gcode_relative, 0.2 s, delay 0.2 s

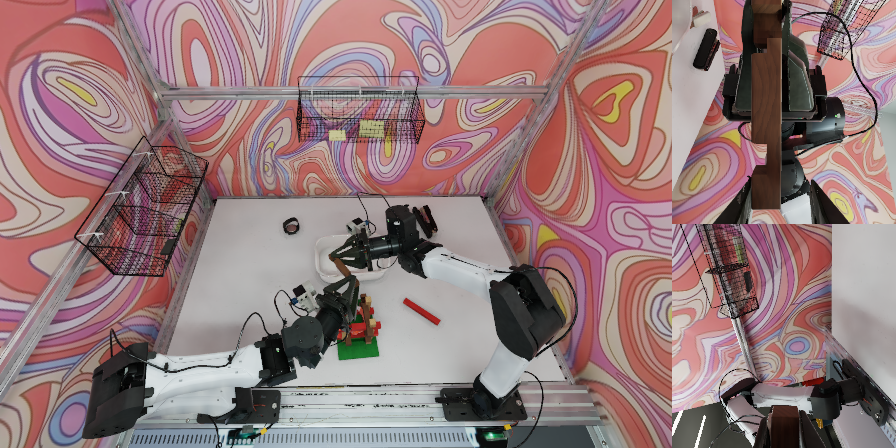R 302 62 244, -10 98 -16, -15 -18 -97, 15. L 203 24 274, 84 -55 0, 13 21 97, 34. Camera -121 64 885, 64 0 -77, -1 -100 0

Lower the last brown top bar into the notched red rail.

T1 G91 G1 X0.0 Y0.0 Z0.0 A0.1 B0.0 C-0.1 S0.0
T2 G91 G1 X-0.2 Y0.1 Z-0.4 A0.1 B-0.2 C-0.2 S33.6
